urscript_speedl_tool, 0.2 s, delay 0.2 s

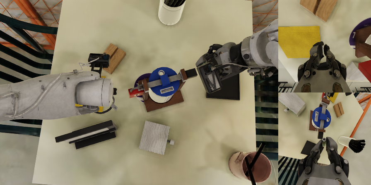R 181 672 237, -57 82 6, -41 -34 85, 11. L -121 874 215, 1 96 26, 100 0 -5, 0. Camera 915, 0 97 23, 100 0 0

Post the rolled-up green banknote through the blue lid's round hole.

speedl(in_tool([0.078, 0.044, 0.053, -0.15, 0.47, 0.53]), a=5) # right
rq_move(255) # right
speedl(in_tool([0.000, 0.000, 0.000, 0.00, 0.00, 0.00]), a=5) # left
rq_move(255) # left
